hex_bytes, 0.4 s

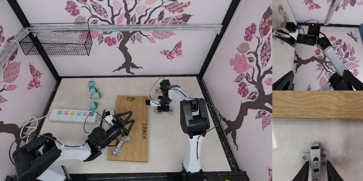R 151 859 543, -19 97 14, 4 -13 99, 33. L -31 677 375, 74 -9 66, -10 -99 -3, 90. Camera 883, -1 77 63, 100 1 0

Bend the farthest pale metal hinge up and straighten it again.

8087FE7A37F48037FEA448008038008008008000B0
